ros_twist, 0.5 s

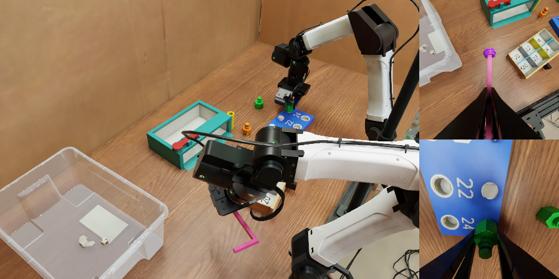R 339 -330 48, 0 0 -100, 100 6 0, 32. L 208 277 203, 46 -25 -85, -45 -89 1, 8. Camera -44 666 779, 46 -60 -66, -79 -61 0

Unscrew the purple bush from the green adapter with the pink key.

right_twist: {linear: {x: 0.000, y: -0.001, z: 0.000}, angular: {x: -0.01, y: 0.00, z: -1.56}}
right_gripper: {position: 0.000}
left_twist: {linear: {x: 0.000, y: 0.000, z: 0.000}, angular: {x: 0.00, y: 0.00, z: 0.00}}
left_gripper: {position: 0.000}
